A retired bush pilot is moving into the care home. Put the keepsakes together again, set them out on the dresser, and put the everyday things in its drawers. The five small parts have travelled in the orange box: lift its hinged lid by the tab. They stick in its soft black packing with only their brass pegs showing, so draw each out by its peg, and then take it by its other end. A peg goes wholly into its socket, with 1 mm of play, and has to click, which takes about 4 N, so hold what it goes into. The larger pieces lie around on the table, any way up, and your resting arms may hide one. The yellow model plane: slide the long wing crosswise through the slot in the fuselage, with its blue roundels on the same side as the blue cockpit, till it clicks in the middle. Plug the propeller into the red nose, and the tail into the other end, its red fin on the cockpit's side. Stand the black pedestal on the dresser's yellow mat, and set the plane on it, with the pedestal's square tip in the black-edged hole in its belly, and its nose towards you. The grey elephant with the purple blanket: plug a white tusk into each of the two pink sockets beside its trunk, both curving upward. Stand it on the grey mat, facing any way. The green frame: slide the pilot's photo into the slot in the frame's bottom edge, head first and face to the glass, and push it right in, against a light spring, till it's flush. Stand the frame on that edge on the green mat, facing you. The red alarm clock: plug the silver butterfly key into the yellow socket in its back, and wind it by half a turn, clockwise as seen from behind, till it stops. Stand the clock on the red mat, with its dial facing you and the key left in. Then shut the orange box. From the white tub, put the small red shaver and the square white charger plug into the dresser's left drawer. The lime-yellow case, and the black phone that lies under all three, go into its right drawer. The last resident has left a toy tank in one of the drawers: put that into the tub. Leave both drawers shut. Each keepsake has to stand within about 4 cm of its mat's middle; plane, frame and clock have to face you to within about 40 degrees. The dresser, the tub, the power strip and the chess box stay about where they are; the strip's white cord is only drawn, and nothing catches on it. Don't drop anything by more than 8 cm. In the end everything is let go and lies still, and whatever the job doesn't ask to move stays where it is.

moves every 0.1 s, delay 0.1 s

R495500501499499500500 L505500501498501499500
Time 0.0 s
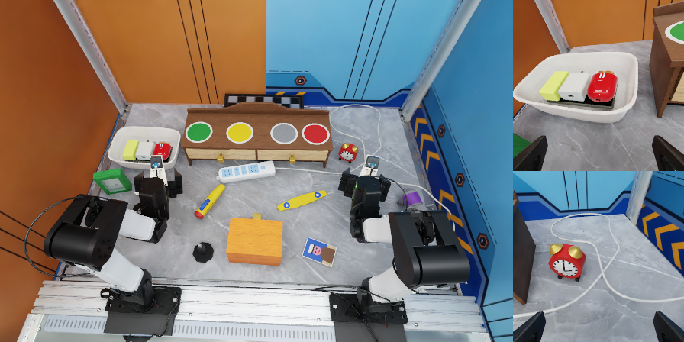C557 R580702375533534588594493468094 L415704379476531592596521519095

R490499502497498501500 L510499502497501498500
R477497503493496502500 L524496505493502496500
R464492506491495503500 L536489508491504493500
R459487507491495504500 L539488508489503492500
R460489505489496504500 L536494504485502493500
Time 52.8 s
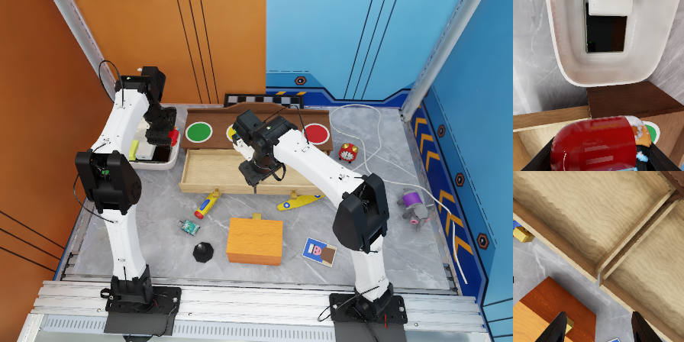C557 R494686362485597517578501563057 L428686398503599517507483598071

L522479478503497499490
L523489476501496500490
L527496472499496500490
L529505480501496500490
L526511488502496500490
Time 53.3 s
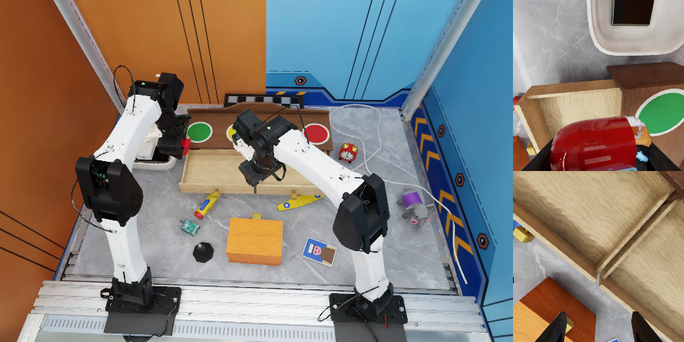C557 R494686362485597517578501563057 L439685387503599512507488599071

L519513496503495500490
L513510502504495500490
L508508505505495500490
L505507505505496500490
L502506505504497500490
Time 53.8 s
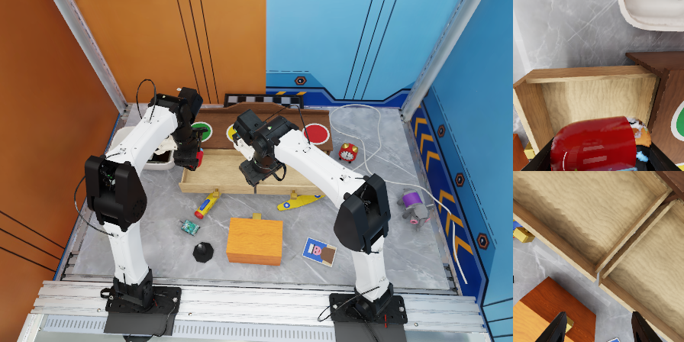C557 R494686362485597518578501562057 L446693382501600509505490599071

L502504505504498500490
L502502505504498499490
L502503504504498500490
L501502504503499500490
L501501504503499500490
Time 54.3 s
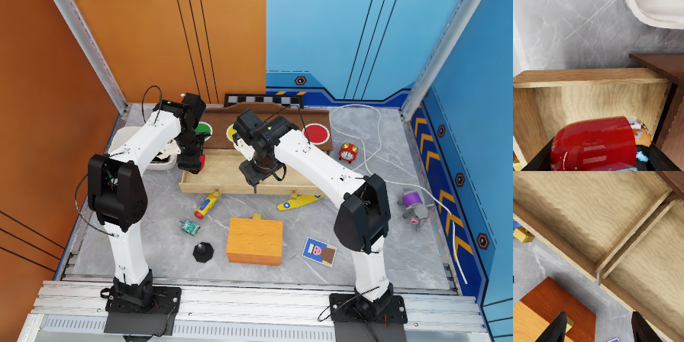C557 R494686362485597518578501562057 L447698383501599510503490599071

L500501504503499499490
L499501503
L499499502
L500495503503499500490
L500495503
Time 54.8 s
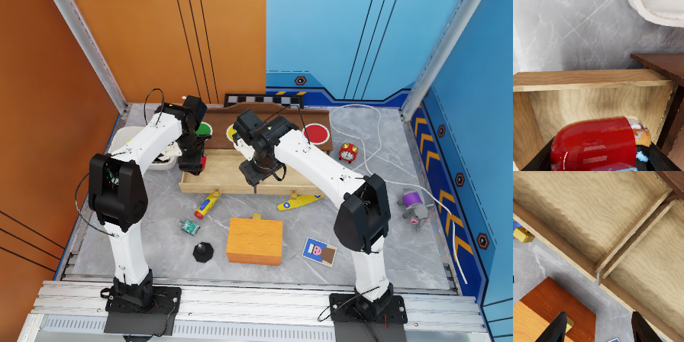C557 R494686362485597518578501562057 L447700383501599511503489599071

L499495502
L499495502
L499495501
L499495501
L499495501
L499495502
L499494502
L499494501
L499494501
L499494501
L499494501
L499494501
L500495501
L500495501
L500495501
L500495501
L500495501
L500495501
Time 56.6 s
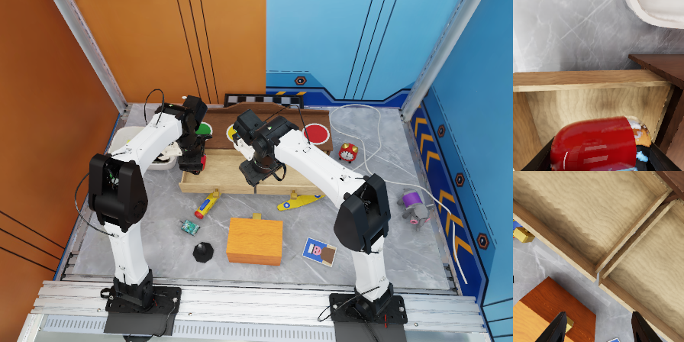C557 R494686362485597518578501562057 L447700383500599512502488599071

L500496501
L500497501
L500497501
L500498500
L501500500501501499490
L501505499
L502508499
L502510500
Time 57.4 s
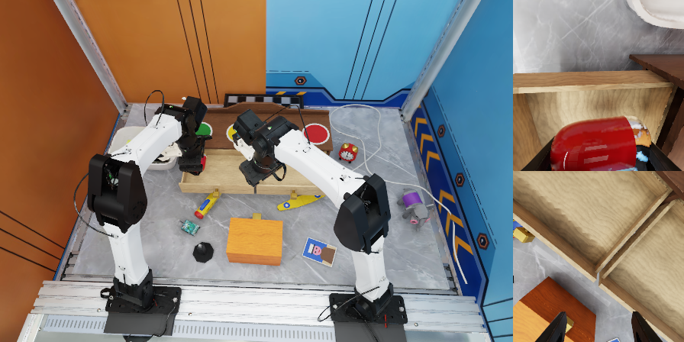C557 R494686362485597518578501562057 L447701383500599512502488599071

L503507501501502499490
L503505502
L503505502
L503507502
L502507501
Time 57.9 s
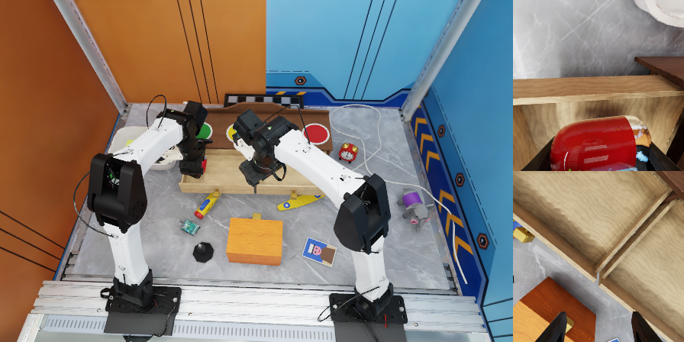C557 R494686362485597518578501562057 L447704382500599512502488599071

L503505502
L502504501
L502502501
L502502500
L502501500
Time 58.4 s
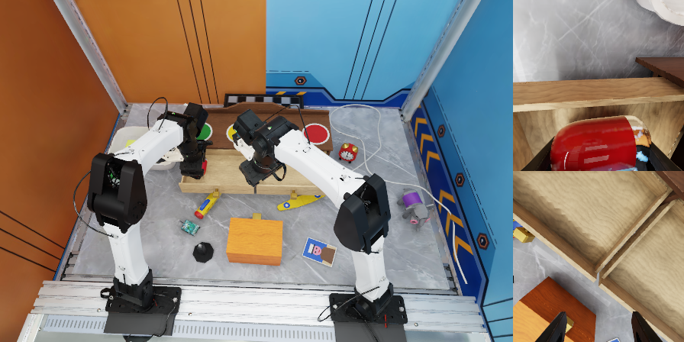C557 R494686362485597518578501562057 L447706383501599513502487599071

L502501500
L502501500
hold
L502501500
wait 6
L501502500
L501503500
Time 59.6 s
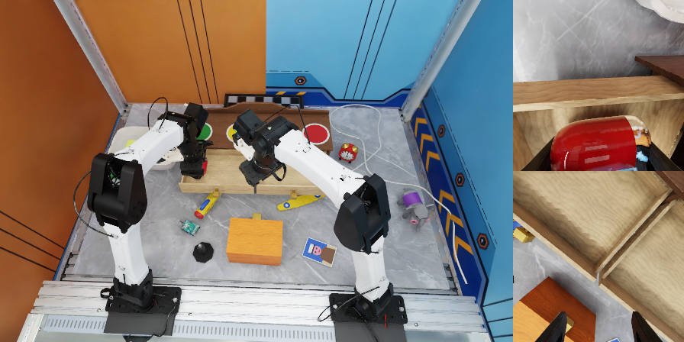C557 R494686362485597518578501562057 L448706383501599513504487599071

L501506500
L501509500
L500509499
L500511499
L500511499
L501512499
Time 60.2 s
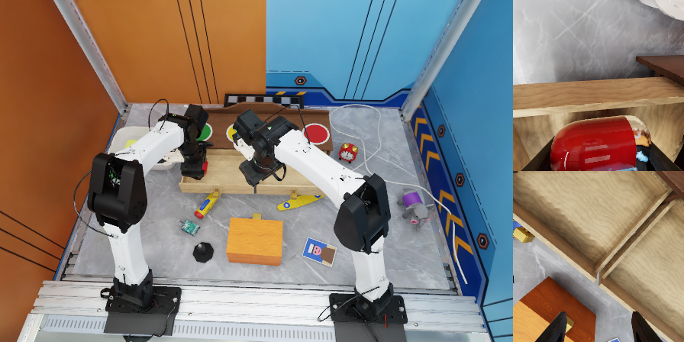C557 R494686362485597518578501562057 L448707383501599514504486599071

L501512500
L501513500
L500513500
L500512499
L500500500500500500490
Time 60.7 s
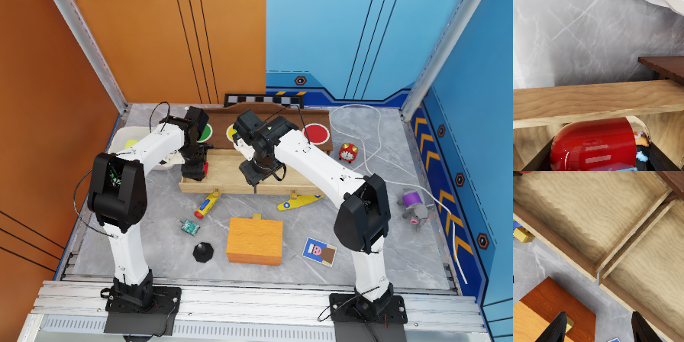C557 R494686362485597518578501562057 L448709383501599514504486599071

L500500500
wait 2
R505500500500501501500 L500500501500500500520
R510499500500502501500 L500500501499500500520
R524496500501506501500 L500500501499500500518
R535490502503510502500 L500502498
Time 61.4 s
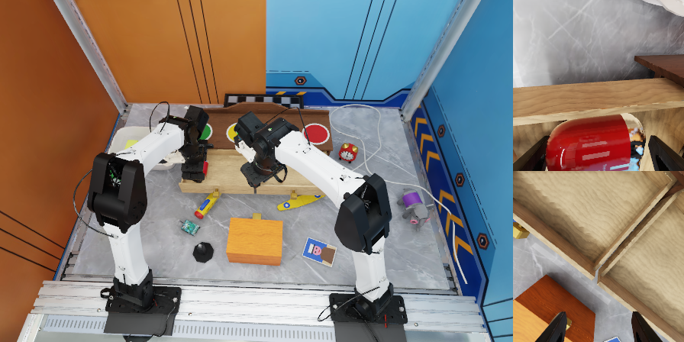C557 R496688361487598516579501562057 L448709384502599515504485599089

R541486503504512503500 L500502498497499500500
R542486504505513503500 L500501498
R541490504506513503500 L500500498
R542493502505513503500 L500501497497499500500
R531494503505510502500 L499502497497499500500
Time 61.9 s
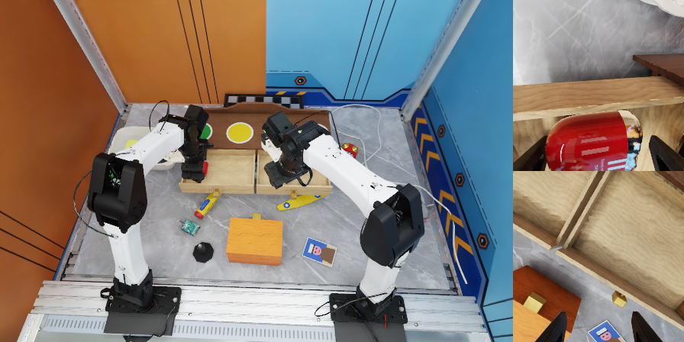C557 R513685359488597520587500549057 L448708384502599515504485599089

R531493504505510503500 L499495496
R533494504506510503500 L499487496
R542496502506512502500 L499481495
R532494503505510502500 L499483495
R531493503506510502500 L496477494498500501500
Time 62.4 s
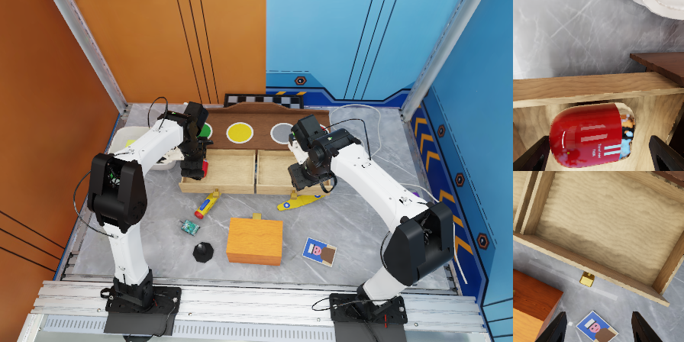C557 R527685358490596525593500538057 L448705384502599515504485599089

R533495502506511502500 L494469495499500501500
R542498499506513502500 L492460496501501502500
R533496501506510502500 L492466496
R531495501507510502500 L483470497499500504500
R533497501507510502500 L474473499498500506500
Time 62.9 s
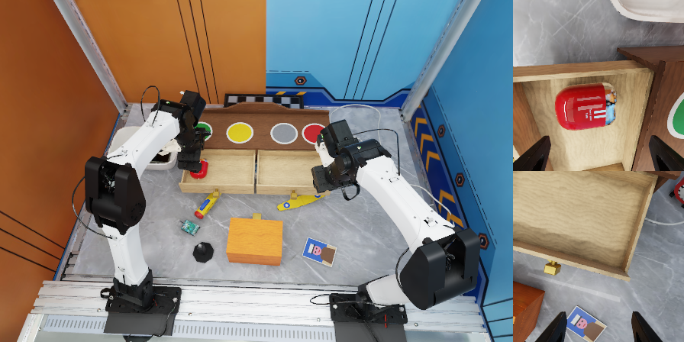C557 R542684355493595531597500523057 L448695385502599516505483598089

R541499499507513501500 L466472503498500508500
R532497501506510501500 L468482502497500508500
R531497501507509501500 L464497504494499510500
R533498501508510501500 L460512506490499511500
R541500498508512501500 L453518511489498511500
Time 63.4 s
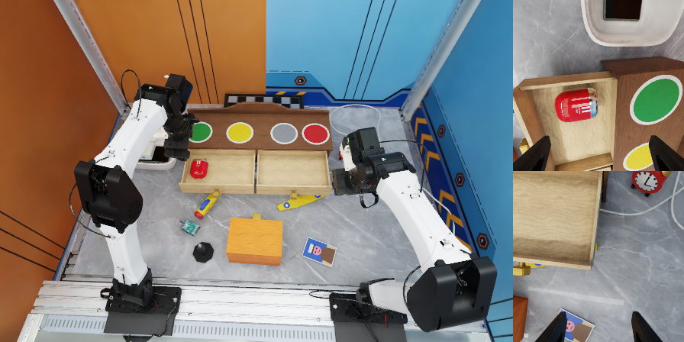C557 R556684353497593538600500508057 L441682387499598521507479598089

R530497500507509501500 L460516509491498510500
R523496502507506501500 L461515510493499509500
R520497502507505501500 L462516513494500509500
R524499500506506501500 L458519519494499509500
R518498501506505501500 L463519515494499508500
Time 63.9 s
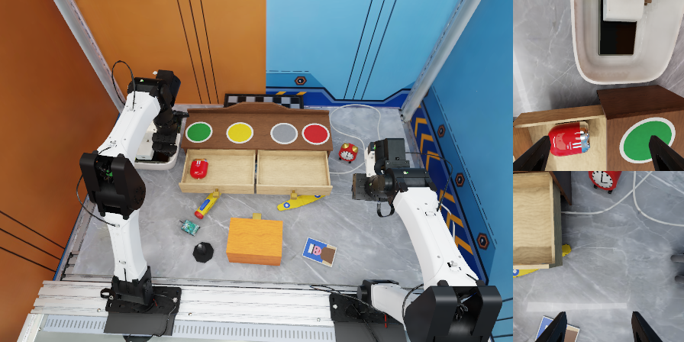C557 R570684349503590544600500491057 L428686395490598515507486599089

R509497504505502500500 L463521514495499508489
R501497506504499500500 L464522515496499508489
R501497506503499500500 L461524521497499509493
R501498505 L466522518498499508500
R500498505 L466527516497499508500
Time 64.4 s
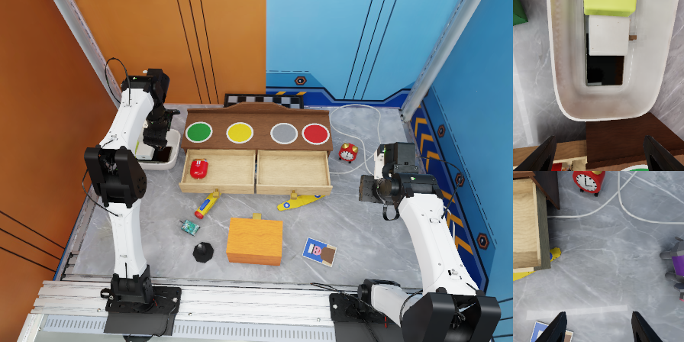C557 R574684349506589546599500487057 L416692403483598513507488599079

R500498505 L468528515497499507500
R500498504 L468529517498499507500
R500498504 L469528515498498506500
R500498504 L474527510497499505500
R500498504 L479523508497499504500
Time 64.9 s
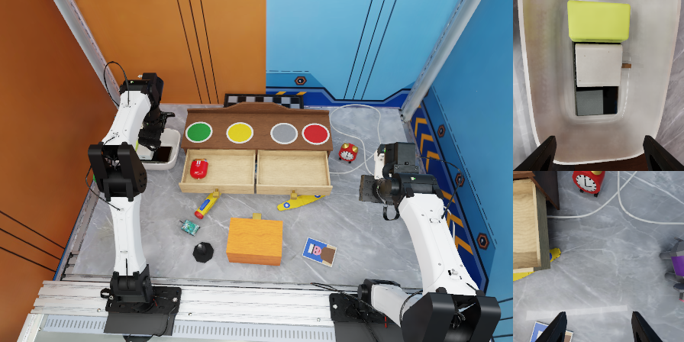C557 R574684349506589546599500487057 L408701409478597512507490599079

R500498504 L483522505497499504500
R500498504 L484521503496499504500
R500499503 L485520502496498503500
L484519501496498503500
L485518500496498503500
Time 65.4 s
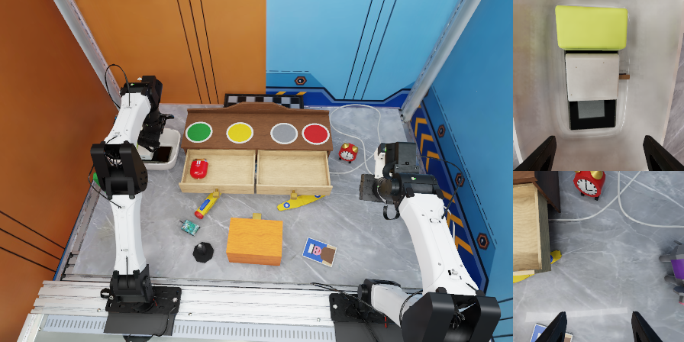C557 R574684350506588547599500488057 L405705411477597511508491599079

L486518499496498503500
L487518499496499503500
L487516499497499503500
L488514499497498503500
L488513498497498503500
